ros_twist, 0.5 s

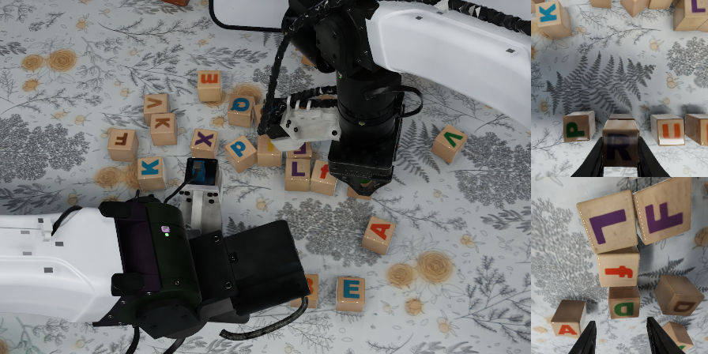R 297 -79 51, -3 -12 -99, 98 -17 -1, 48. L 154 88 63, 46 1 -89, 0 -100 -1, 29. Camera -99 -1 724, 49 5 -87, 7 -100 -2

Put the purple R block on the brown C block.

right_twist: {linear: {x: -0.001, y: 0.000, z: -0.044}, angular: {x: 0.00, y: 0.00, z: 0.00}}
right_gripper: {position: 0.048}
left_twist: {linear: {x: 0.000, y: 0.001, z: 0.000}, angular: {x: 0.00, y: 0.00, z: 0.00}}
left_gripper: {position: 0.018}
